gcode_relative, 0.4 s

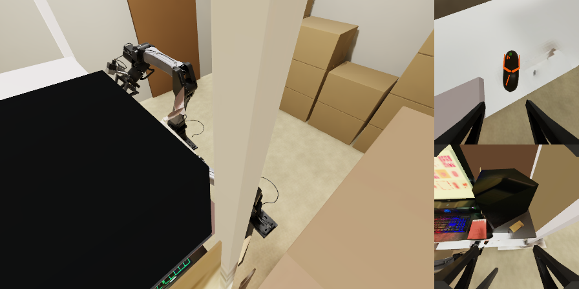R 194 -447 663, 84 1 -54, 0 -100 -2, 92. L 265 -158 67, 62 -24 -75, -39 -92 -2, 67. Camera 362 493 1162, -44 -55 -71, -78 63 0

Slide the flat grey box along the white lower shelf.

T2 G91 G1 X-28.9 Y27.0 Z-5.5 A-0.5 B-4.2 C6.0 S60.5
